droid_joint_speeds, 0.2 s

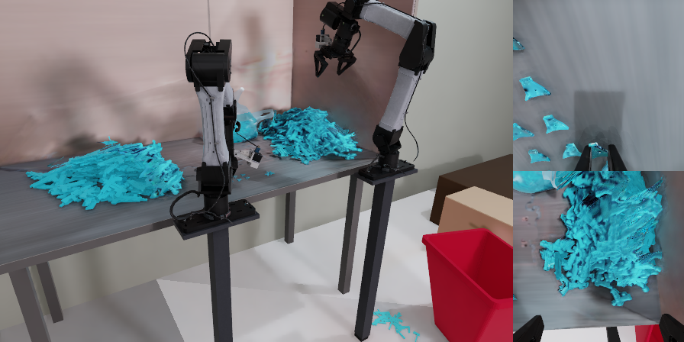R joints 15 77 97 -84 7 14, 272 -258 312, 44 -1 -90, -1 -100 0, 95. L joints -31 85 39 -43 0 75, 183 200 19, 2 -2 -100, -96 28 -2, 15. Camera -767 620 505, 80 -45 -40, -49 -87 0

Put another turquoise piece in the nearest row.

[0.00, 0.00, 0.00, 0.00, 0.00, 0.00, 0.00, 0.00, 0.02, 0.00, 0.01, -0.01, 0.00, 0.86]
